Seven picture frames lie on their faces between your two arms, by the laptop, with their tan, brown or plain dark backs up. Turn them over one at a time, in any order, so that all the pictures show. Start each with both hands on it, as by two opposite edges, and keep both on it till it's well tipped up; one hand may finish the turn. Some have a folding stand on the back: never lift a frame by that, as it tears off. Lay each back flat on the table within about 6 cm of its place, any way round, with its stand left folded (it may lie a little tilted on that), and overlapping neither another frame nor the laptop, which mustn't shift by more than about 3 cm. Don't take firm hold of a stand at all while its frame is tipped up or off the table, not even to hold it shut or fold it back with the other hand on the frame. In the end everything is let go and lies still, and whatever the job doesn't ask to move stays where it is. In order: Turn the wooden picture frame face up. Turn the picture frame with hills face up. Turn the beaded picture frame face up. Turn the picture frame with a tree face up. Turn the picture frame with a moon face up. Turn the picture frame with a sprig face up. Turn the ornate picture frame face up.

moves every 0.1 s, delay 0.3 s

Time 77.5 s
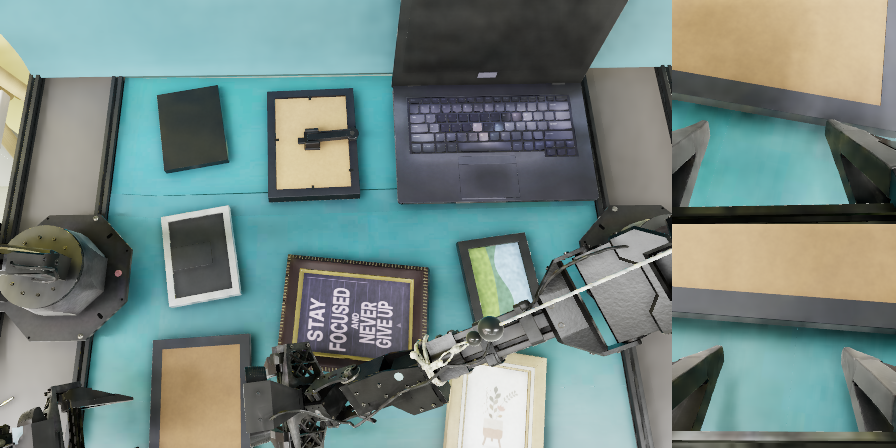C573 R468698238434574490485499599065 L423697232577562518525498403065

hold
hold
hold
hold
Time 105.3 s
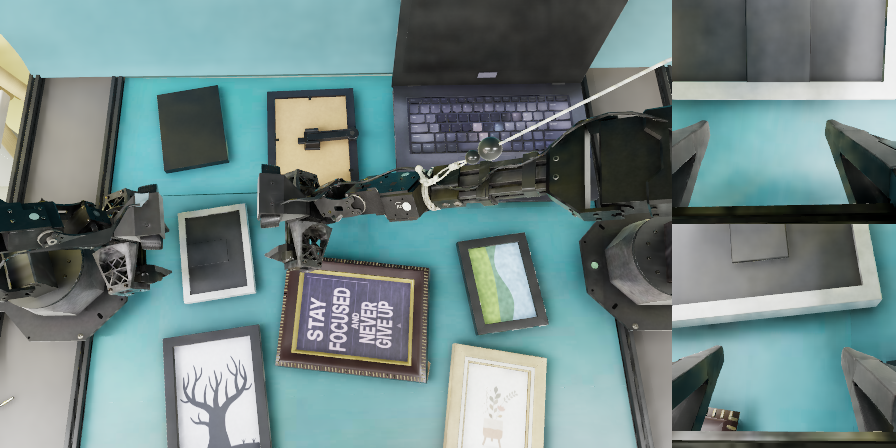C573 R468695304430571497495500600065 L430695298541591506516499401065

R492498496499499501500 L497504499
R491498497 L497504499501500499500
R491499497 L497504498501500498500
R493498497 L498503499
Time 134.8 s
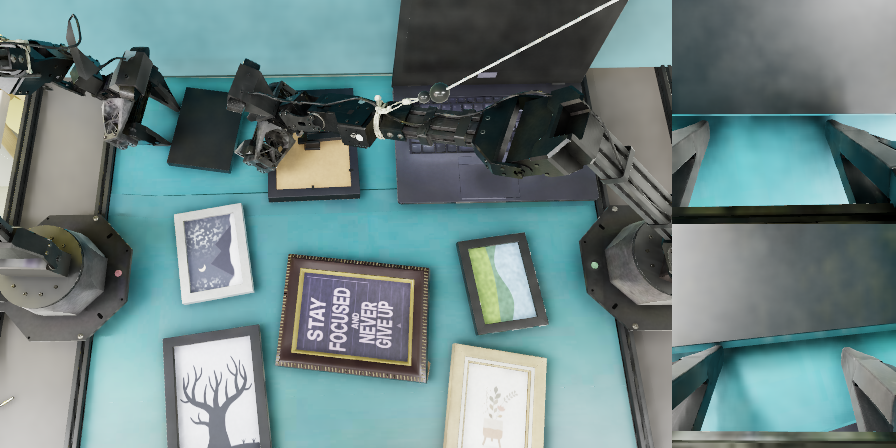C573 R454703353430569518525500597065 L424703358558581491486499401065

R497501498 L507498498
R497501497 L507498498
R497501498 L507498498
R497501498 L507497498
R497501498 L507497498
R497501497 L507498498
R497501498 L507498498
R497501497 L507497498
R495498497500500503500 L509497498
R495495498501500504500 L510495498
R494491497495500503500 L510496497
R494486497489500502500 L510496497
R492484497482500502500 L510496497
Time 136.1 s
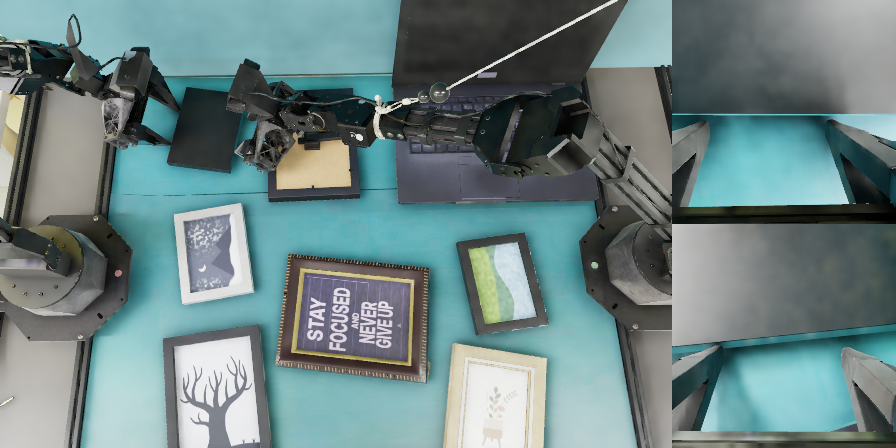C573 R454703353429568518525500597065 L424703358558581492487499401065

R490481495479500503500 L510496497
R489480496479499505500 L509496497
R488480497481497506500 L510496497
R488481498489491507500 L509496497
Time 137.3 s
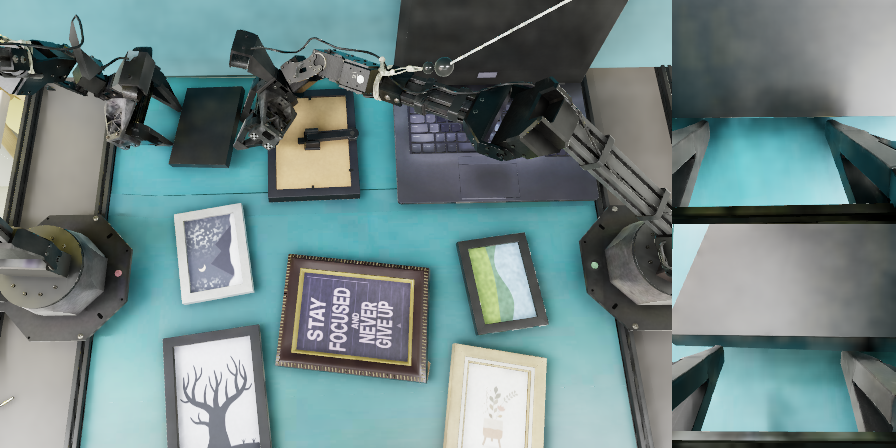C573 R453697352426564478500533594065 L425703358558581491487499401065

R486474501502501512500
R488477501503501510500
R491481501502501507500
R494483500502501504500
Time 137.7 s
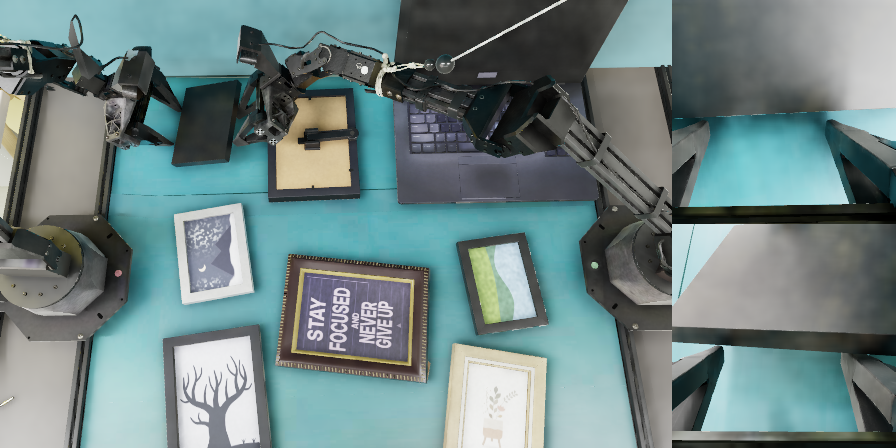C573 R451695353420555474491531595065 L425703358559580491487499401065

R495484500502500503500
R496484501502500503500
R496484501502500503500
R496485501501500503500
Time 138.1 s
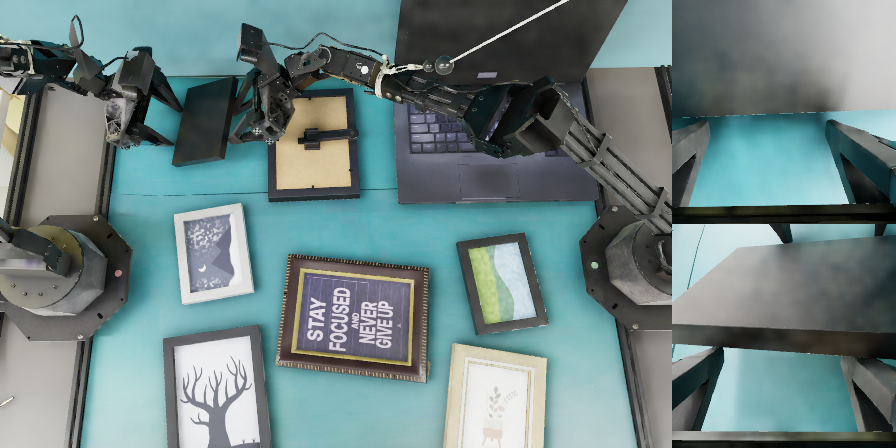C573 R450694353418552475491530595065 L425703357559580491486499401065

R496485500501500503500
R496486500502500503500
R498489501
R499489501
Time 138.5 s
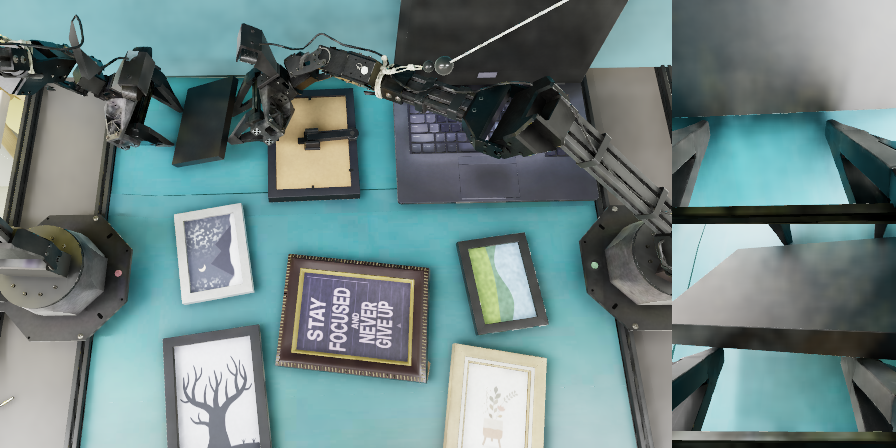C573 R450694353418552476491530595065 L425703357559580491486499401065

R500493501
R501498501
R501502501
R501503501
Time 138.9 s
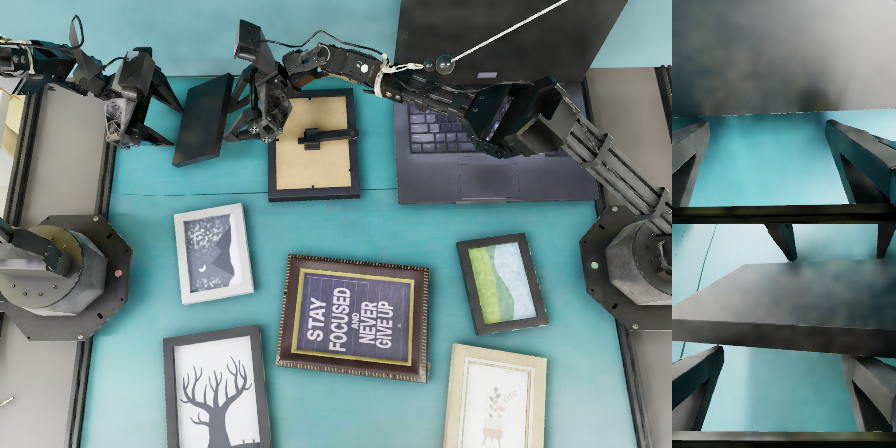C573 R449691353417550476490528595065 L425703357559580491486499401065

R501503501
R501503501
R501503501
R501503501
R501502501
R501502501
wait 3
R497497501502502502500 L500498501
R494492502504504504500 L500496501500500499500
R493489503507508506500 L507494500499500497500
R492484500509510506500 L513493499499500496500
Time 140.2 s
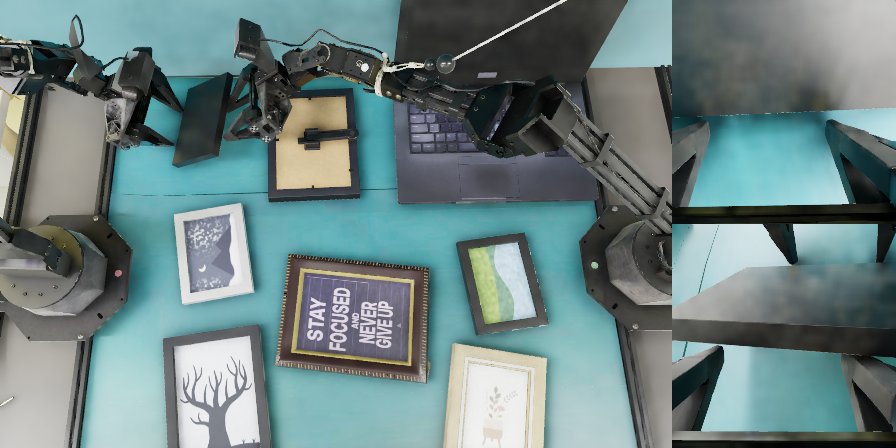C573 R449691353417550477491528596065 L425703357559580491486499401065

R496485497511511505500 L519494498499500495500
R500487495511511505500 L522495498499500494500
R505489496511511503500 L525496497499500493500
R509490496510511502500 L527497495499500493500
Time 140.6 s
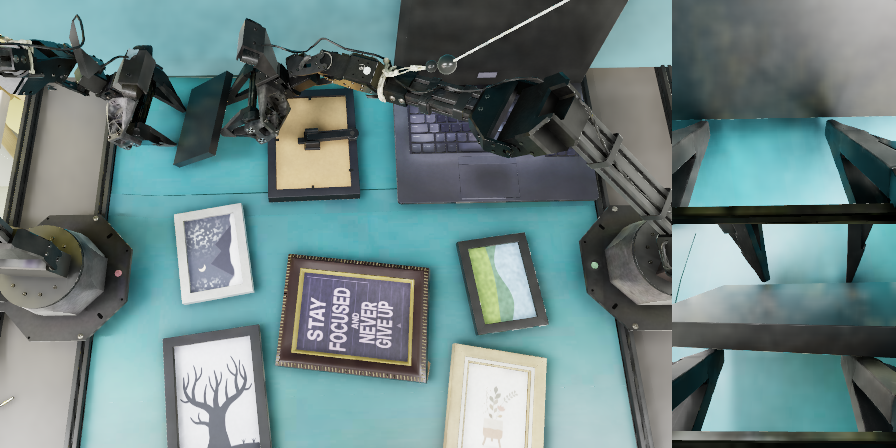C573 R448689355413547490499519598065 L428702357561578490486498401065

R514490496508509500500 L531499493497500492500
R516491494505507499500 L534500491496500492500
R515492494502504500500 L530501491496500493500
R514494495 L526502491497500495500
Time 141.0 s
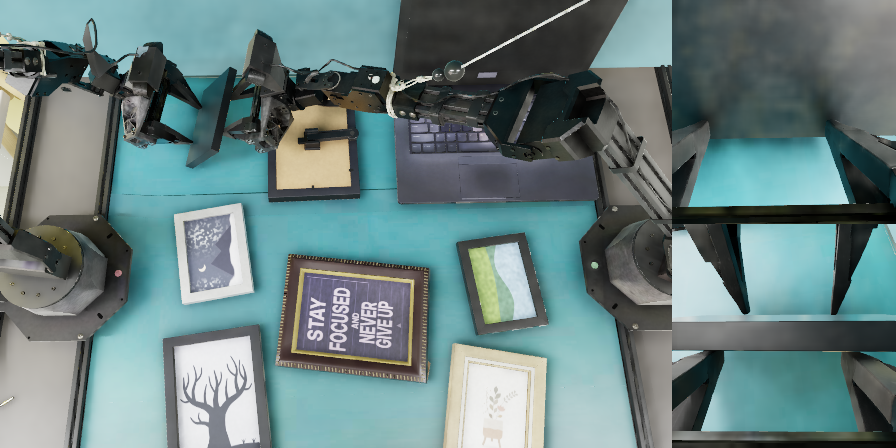C573 R450687355411545508511504599065 L436699357568573491486500401065

R508497495 L508498496497500494500
R503498497 L494492499497500492500
R501500498 L481485502496499490500
R500500498 L474479505496498488500
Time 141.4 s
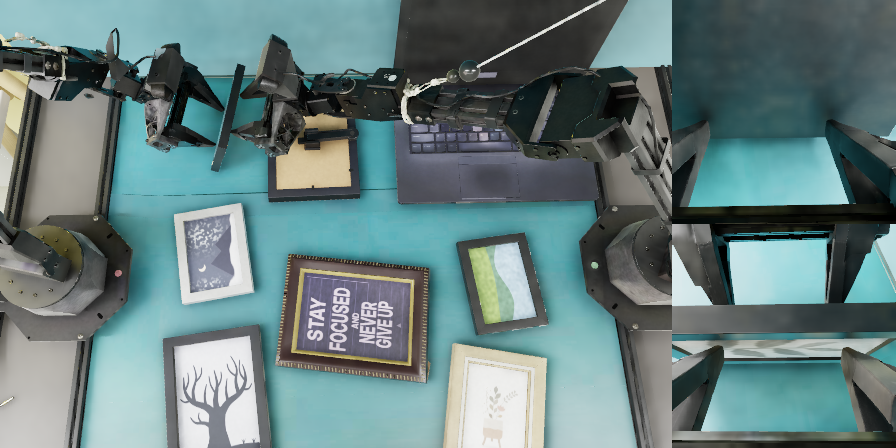C573 R455684354412545514516500599065 L446698355573567489485500401065

R497501499 L472476505496498487500
R492500499 L473473505497499487500
R483499502 L482481504499499492500
R476503501 L491490503500499496500
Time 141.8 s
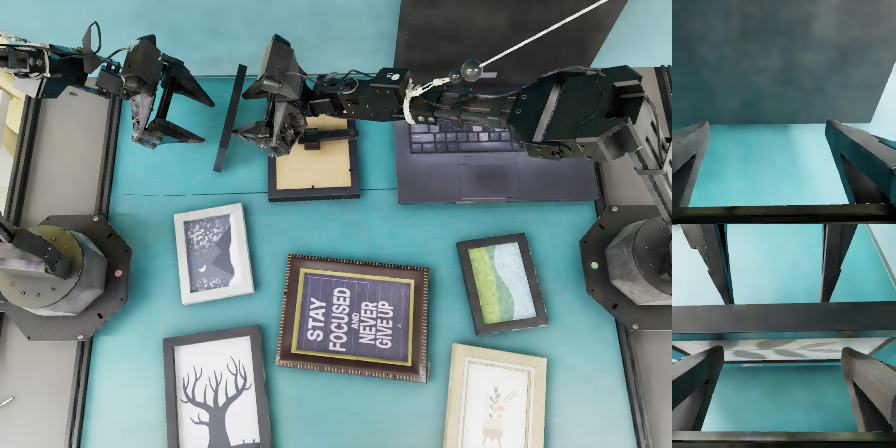C573 R456684354412545514516501599065 L441692355581557486484498401065

R471510501501499500500 L497497502
R469512501502499501500 L499498502
R473511501 L499499502
R477510501502498500500 L499499503
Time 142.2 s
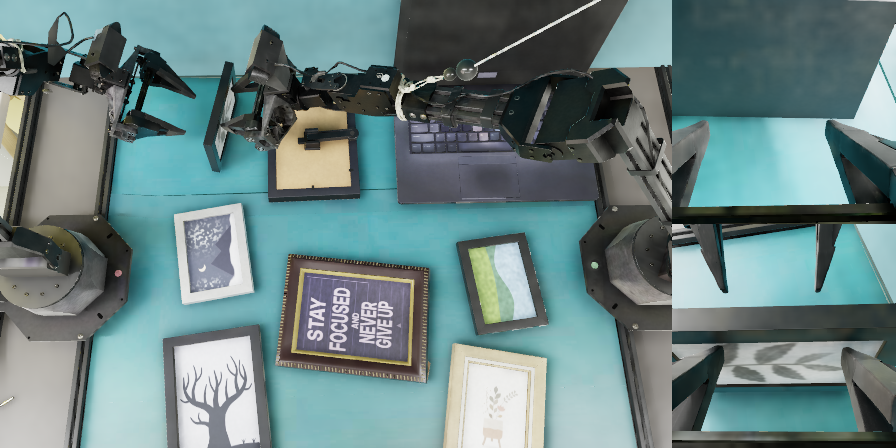C573 R451681355411543515517502599065 L435687355586549486485497401065

R500516497501499495500 L499499503
R521522494500500489500
R526520494499502489500 L500500501
R525517494499500489500
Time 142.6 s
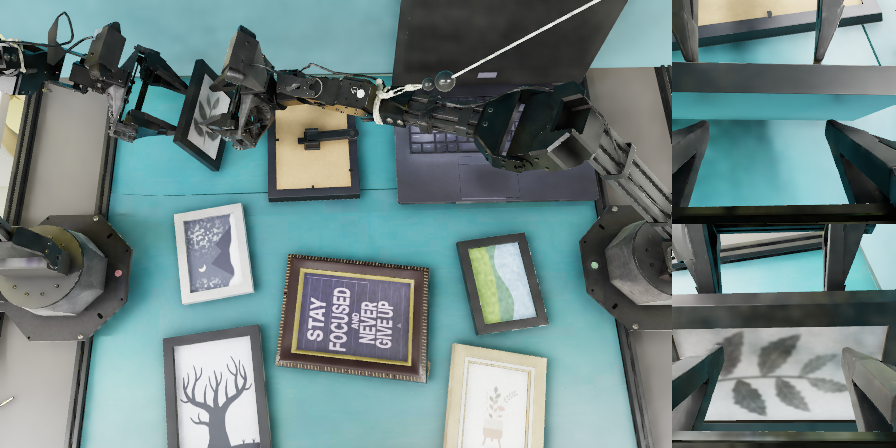C573 R443682356411543514516500599065 L435687356586549486485498401065

R525522496499499488500
R519521497499499490500
R508525501499499491500
R500528503498500491500
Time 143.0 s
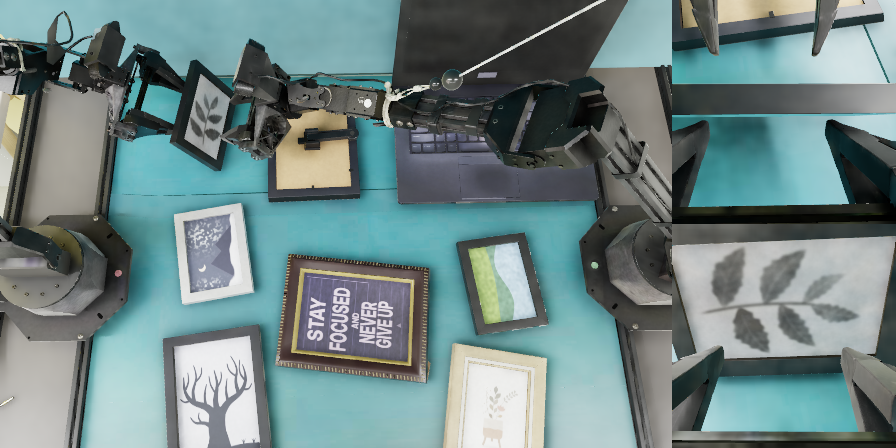C573 R451690353417554514517500599065 L435686356586549486485498401065

R491531506499499492500 L498502500500500501500
R486533506499499492500 L497503500500501503500
R487523504500499494500 L493508501501500506500
R491515503501500495500 L491512501501500509500
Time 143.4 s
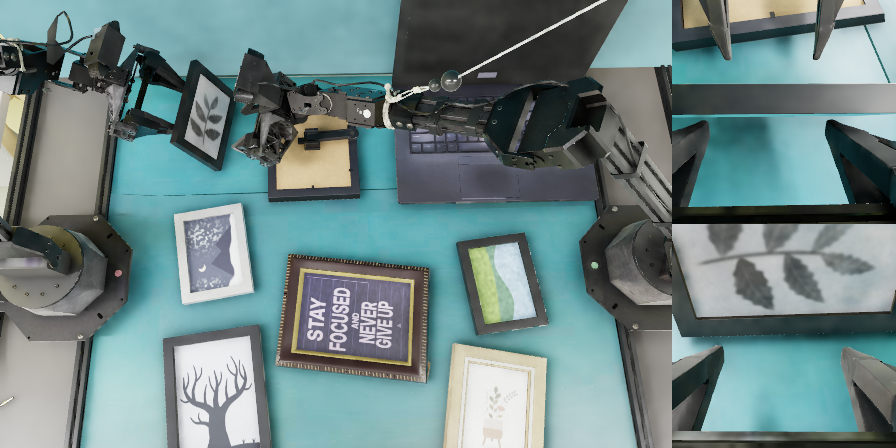C573 R452698353424564511516502599065 L435686356586549486485498401065

R495509502501500496500 L484519503502500511500
R497508499501500497500 L479524503502500512500
R498510497 L476527504502499513500
R498510497500500498500 L478529503501499512500
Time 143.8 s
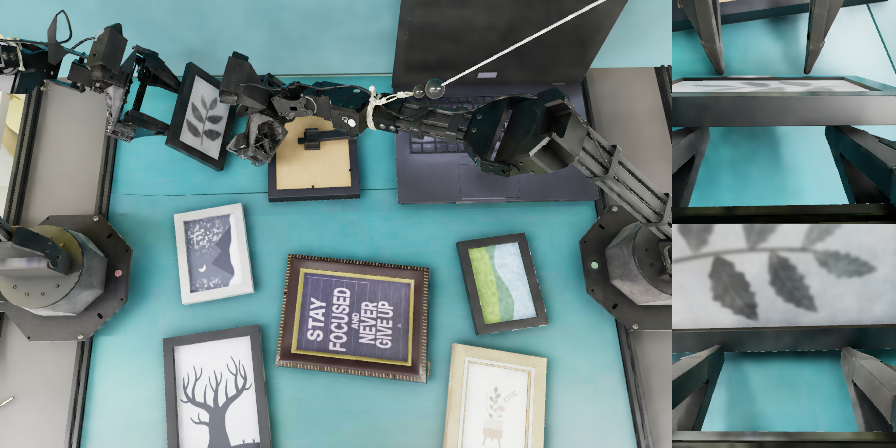C573 R449701354427568511516501599065 L433689356583555486485498401065

R499510497 L486521501501500509500
R499510497 L490519500500501505500
R500511497 L493519499499501503500
R500509497 L495515499
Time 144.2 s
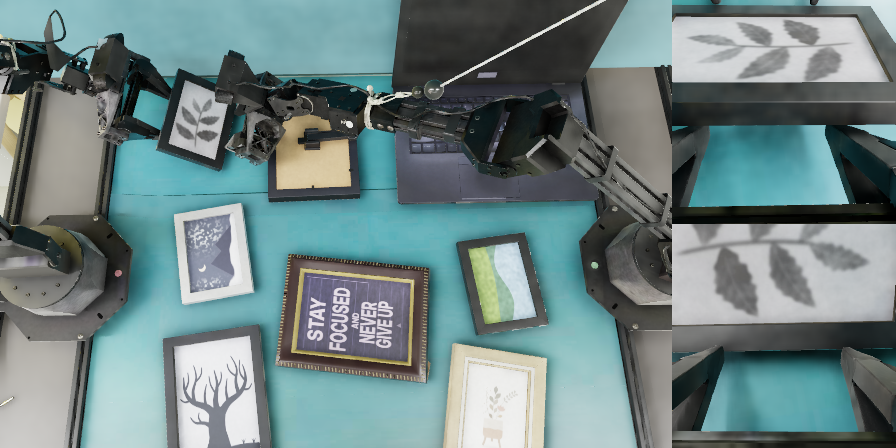C573 R449701355428569512516500599065 L426697358574566489486499401065

R499506498 L494509499
R498504498 L492505499
R499503499 L491504499
R500504499 L491503499
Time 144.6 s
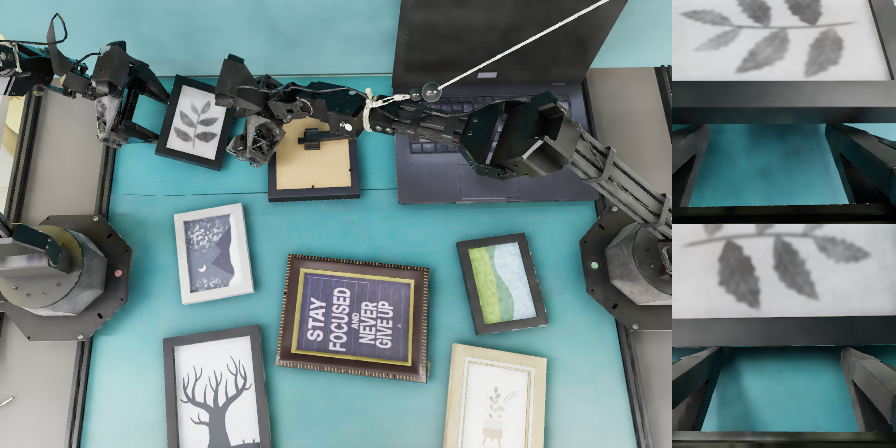C573 R449703354429569511516500599065 L423701358572568489486499401065

R500503498 L494503498
R501503498 L494502498
R502503498 L494502498
R503503499 L493501498
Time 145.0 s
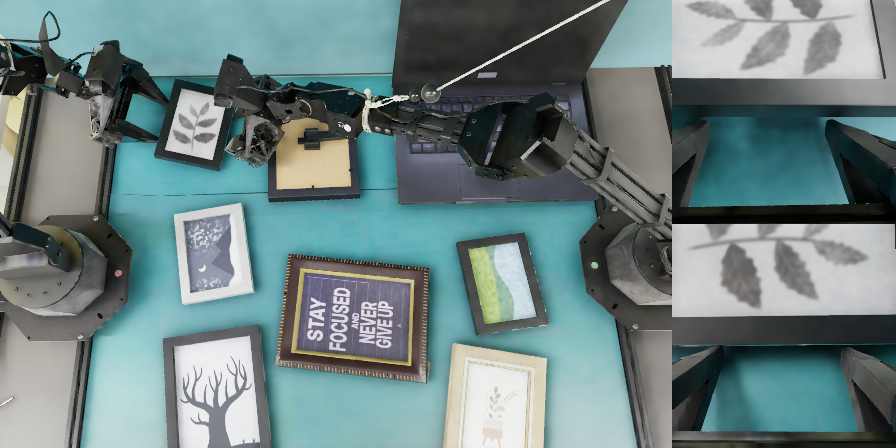C573 R449703354429569512516500599065 L420701359572569489486499401065

R503503498 L495501498
R503502499 L497502498
R503502498 L499502498
R503502499 L499503498
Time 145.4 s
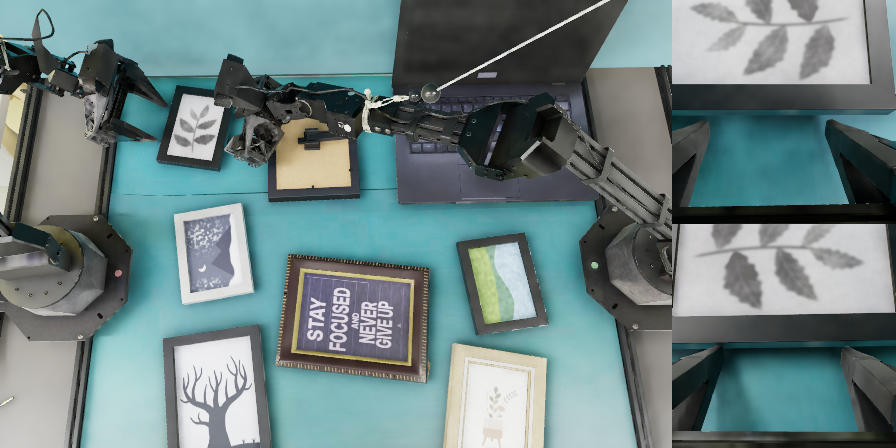C573 R448702354428569512516500599065 L418701359572569489486499401065

R503503498 L499503498
R503502499 L500502498
R502501499 L500502498
R502502499 L500502499
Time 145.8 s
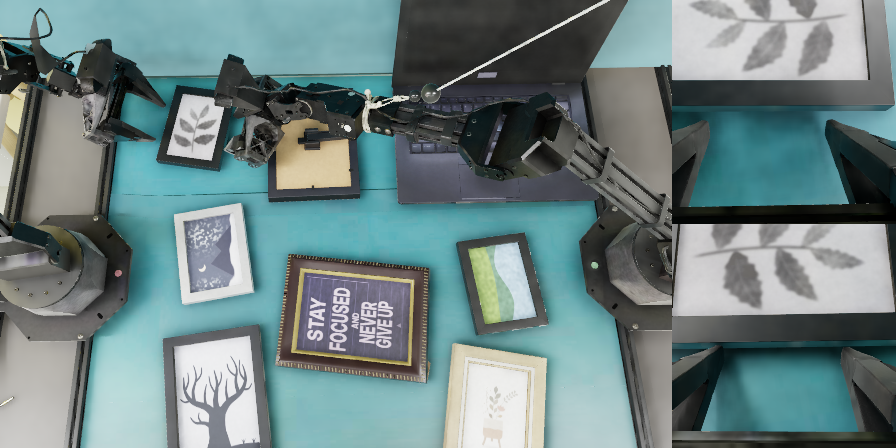C573 R448702354428569512516500599065 L417701359572569489485499401065

R502502500
hold
R501502500
hold
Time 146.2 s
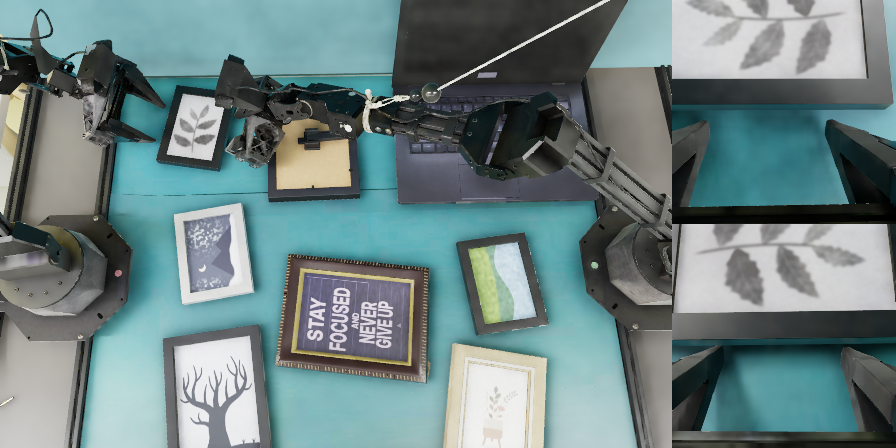C573 R449702354429569512516500599065 L417701359572569488485499401065

R503493500 L498493500
R506486499 L498487500
R507474500 L496475501500500498500
R506463501 L496466503
R516452505500498502500 L509463506506498496500
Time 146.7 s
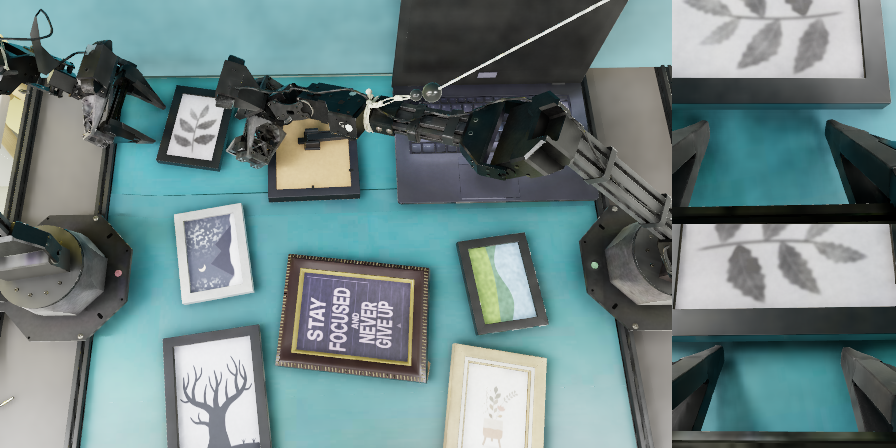C573 R450702354429570511516500599065 L417701358572568487485497401065

R527441508500494504500 L523463508510497494500
R535450511500494505500 L532474505508495494500
R540464515499497505500 L536486500505495495500
R537476514499499504500 L532493498504494497500
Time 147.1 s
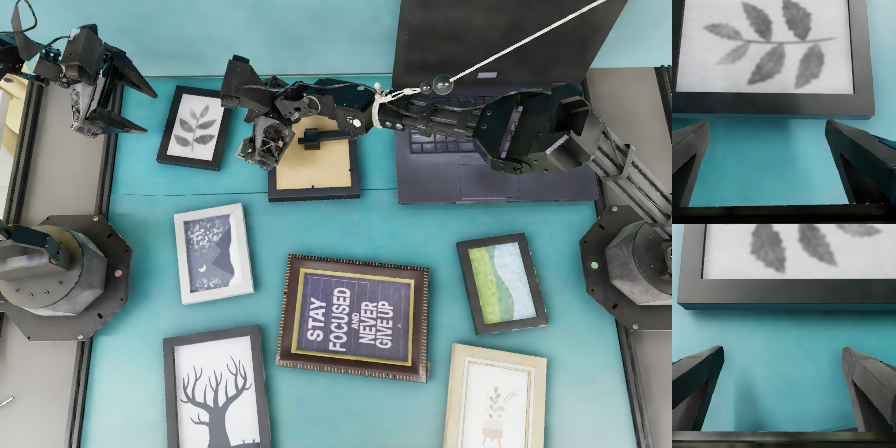C573 R455698350432573506511502599065 L417692360574566491488500401065

R536481510500499505500 L532495497503495497500
R536480507501499506500 L533495497503495497500
R534481508501500506500 L533496496502496497500
R535482508501501505500 L535497495502497497500
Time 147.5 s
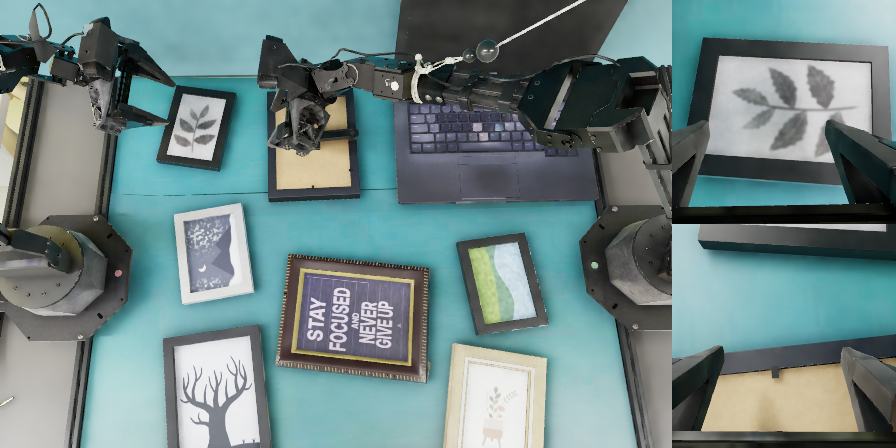C573 R470692351432573499504505600065 L428687361578563500495505400065

R537483508502502506500 L537497495502497498500
R536485508502502506500 L535497494501498498500
R536492507503503504500 L535502492500498499500
R536499506503504503500 L535509490497497500500
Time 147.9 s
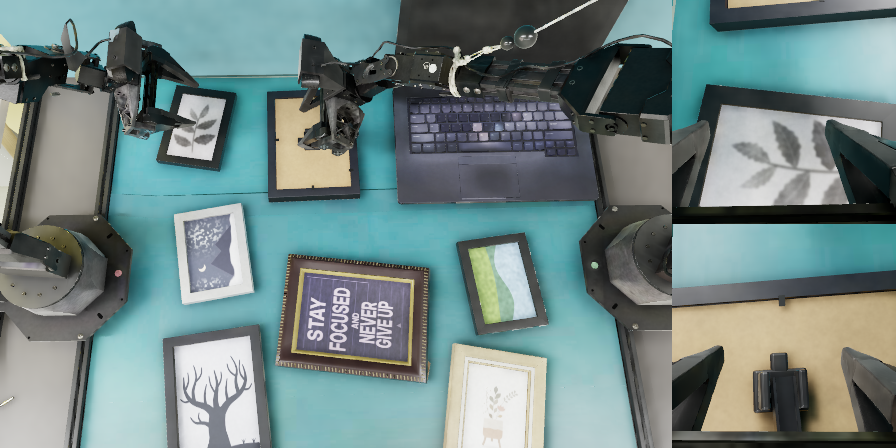C573 R483690350429571496500505600065 L439687360580560505501507400065

R533501505503504503500 L533512489497498500500
R527503505502504502500 L527516488496499501500
R522504505501504501500 L520515490496499501500
R517503505501503500500 L515514491496499501500
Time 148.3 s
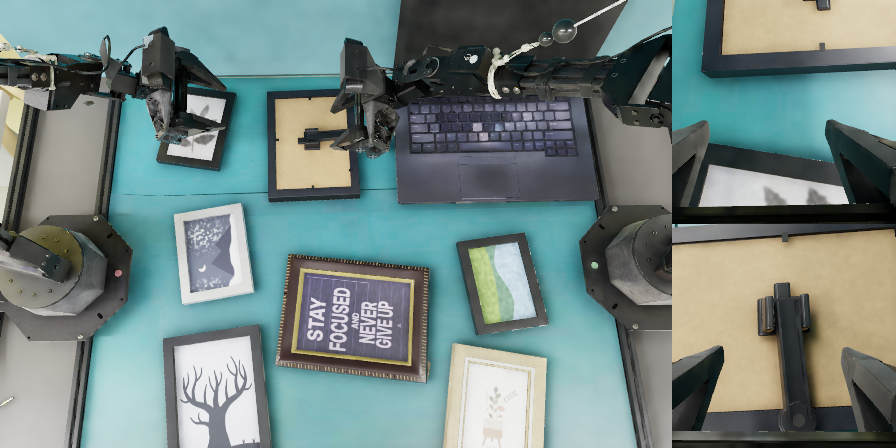C573 R496691349428569498500503600065 L452688358580559507504506400065

R514502507502502500500 L513511493
R510500507 L511508494498500501500
R508499508502502501500 L510506494
R508499508502502501500 L509504495
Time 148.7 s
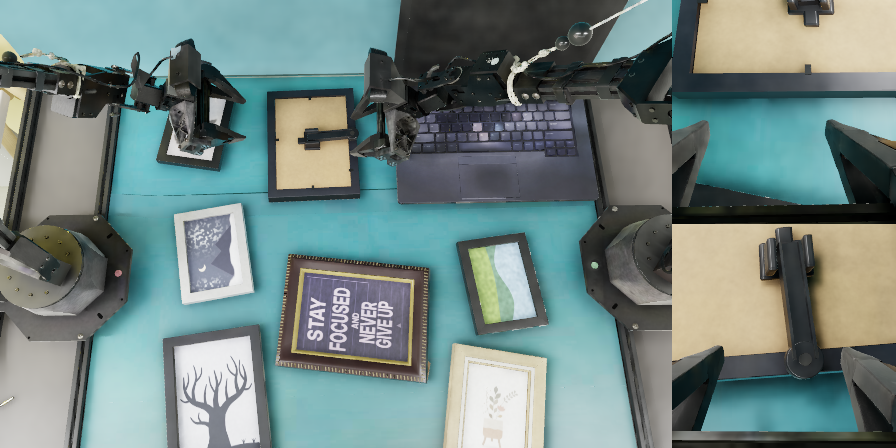C573 R504695348428570500502502600065 L458693356579560506506501400065

R507498507 L509504496499500501500
R507498508502502501500 L509504496
R507499507 L510504496
R506498508 L507503497
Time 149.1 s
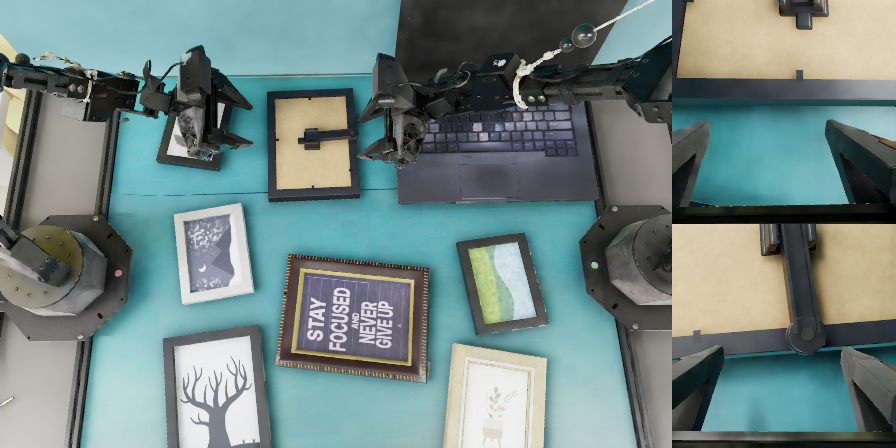C573 R507697348429570501502502600065 L461695354579561505506500400065

R504496508 L505501498
R501495508 L504500499
R500494508 L504499499
R500495508 L504499499
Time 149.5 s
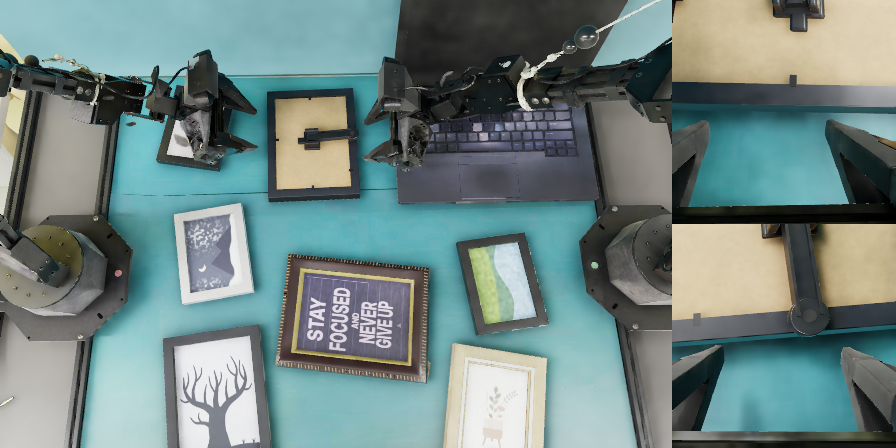C573 R509698348429570501503501600065 L462697353578562505507498400065

R500495508 L503499498
R500495506
R499496505
R499498503
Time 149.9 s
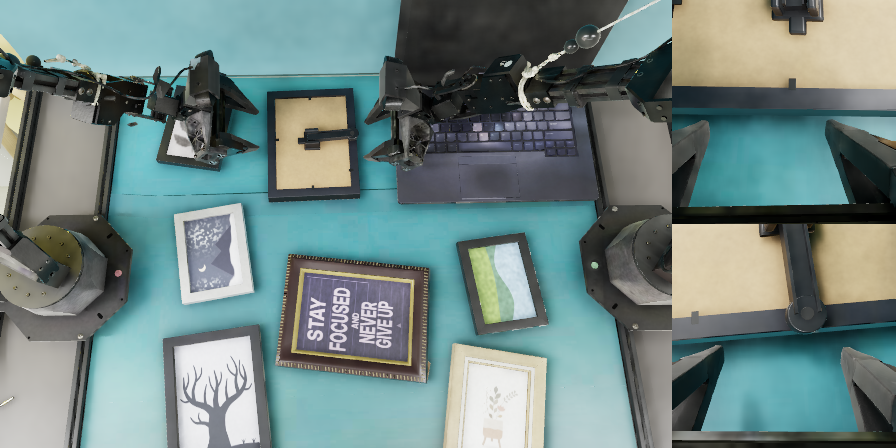C573 R510698348429570502503501600065 L463697353578562504506499400065

R498498502
R498498501
R498498501
hold
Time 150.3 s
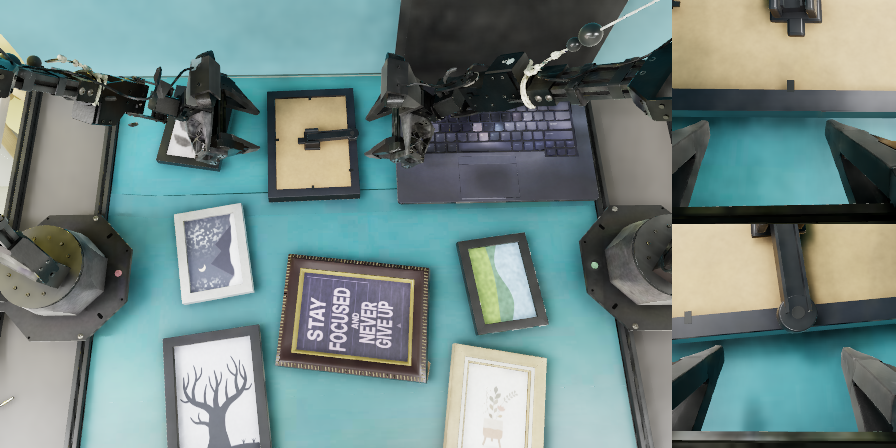C573 R510697349428570503504500600065 L463697353578562504506499400065

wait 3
R501507500499500498500 L500507500499500501500
R501512500 L501511500499500503500
R501514500499500497500 L501512500499500503500
R501517499499500497500 L501510500
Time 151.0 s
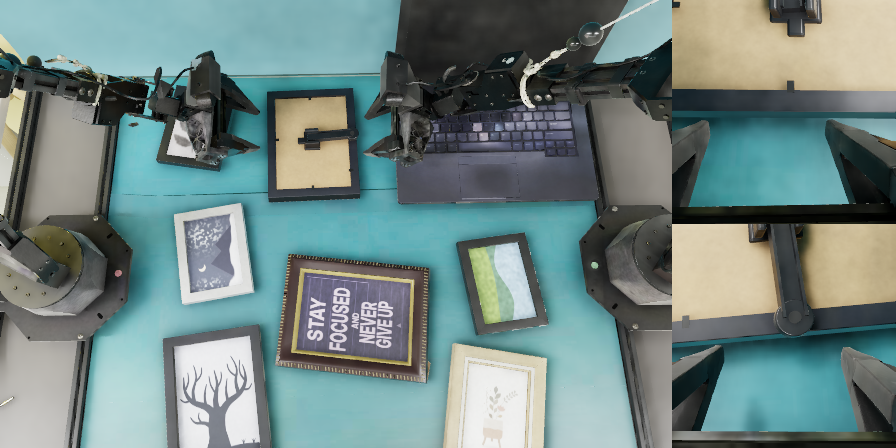C573 R509696350428569503504500600065 L463697353578562504506499400065

R501517499499500497500 L500510500499500502500
R501516499499501497500 L501509500
R500517498499500497500 L501509500500500502500
R500513497 L500506500
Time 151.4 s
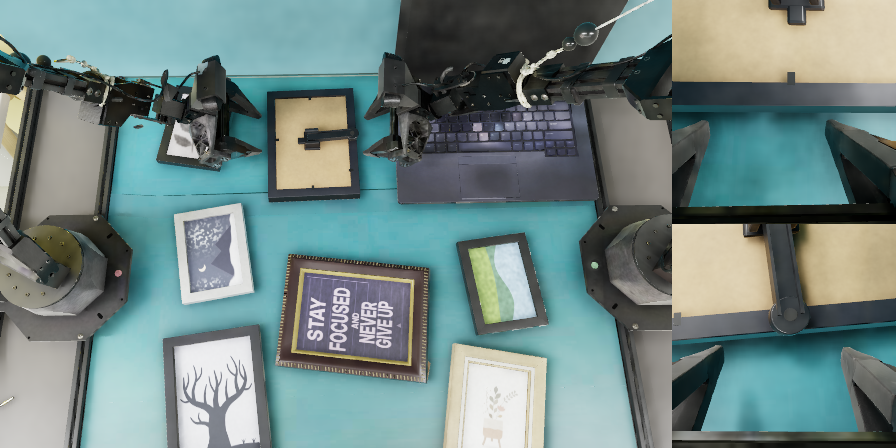C573 R509698350429571503504499600065 L464701353577564504506498400065

R499513496 L501505499
R499514495499499497500 L502506500499499501500
R499512495498500497500 L501505499
R499510495 L500504499
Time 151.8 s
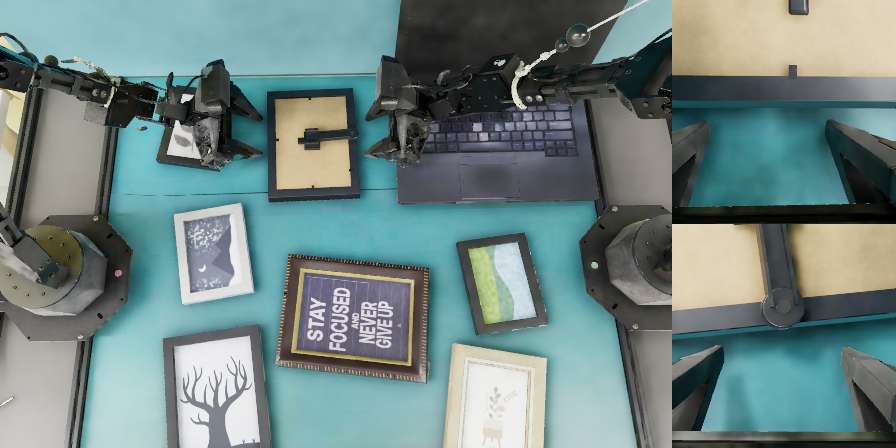C573 R509701351430572504505499600065 L464703353575566504506499400065

R500509495 L499504498
R500508495 L499504498
R500508495 L498504498
R500508495 L499504498
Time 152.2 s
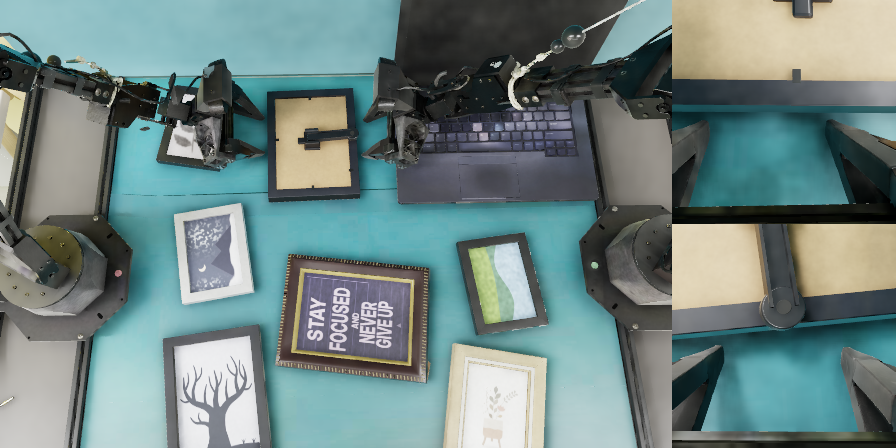C573 R509702351431573504505499600065 L465703353576565504506499400065

R500506496 L499504498
R501506497 L499503498
R501506497 L498504497
R501506497 L498504498
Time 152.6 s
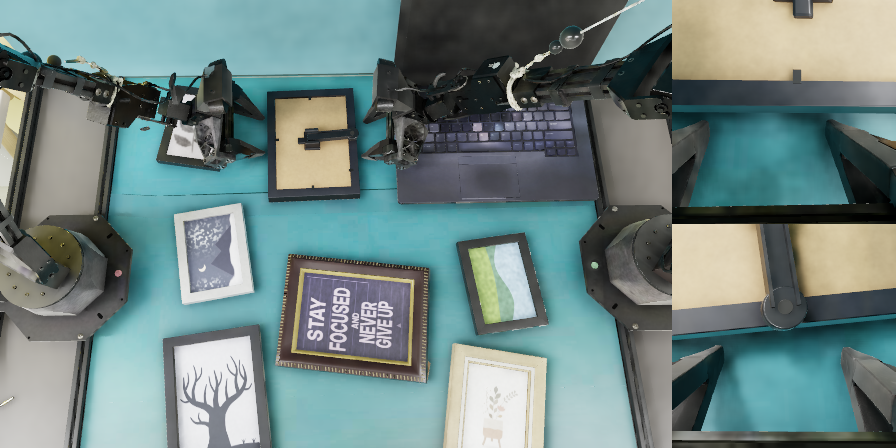C573 R509703351432573504505499600065 L465703354576565504506499400065

R502505497 L498504498
R502506496 L498504498
R502505497 L499504497
R502505496 L498504497
R502505497 L498504497
R502506496 L498504497
R502506496 L499503498
R500504496 L498502498
R498501497500499500500 L497501498
R497502497 L498501498
R496501497 L499501498
R496502497 L499501498
R495502497 L500501498
